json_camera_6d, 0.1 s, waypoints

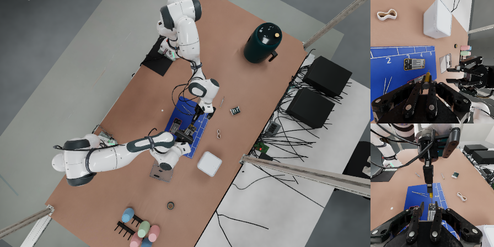R 18 56 1189, 37 -51 78, 85 52 -6, 36. L 56 -7 1226, -35 68 65, -38 53 -76, 14. Camera 1423, 0 -12 -99
{"right": {"position": [0.018, 0.056, 1.189], "rotation": [0.374, -0.688, -0.623, 0.852, 0.519, -0.061], "gripper": 0.036}, "left": {"position": [0.056, -0.007, 1.226], "rotation": [0.859, 0.508, -0.069, -0.376, 0.532, -0.759], "gripper": 0.014}}

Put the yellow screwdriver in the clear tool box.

{"right": {"position": [0.018, 0.056, 1.189], "rotation": [0.370, -0.687, -0.625, 0.852, 0.519, -0.066], "gripper": 0.036}, "left": {"position": [0.054, 0.001, 1.221], "rotation": [0.850, 0.521, -0.070, -0.375, 0.508, -0.775], "gripper": 0.000}}
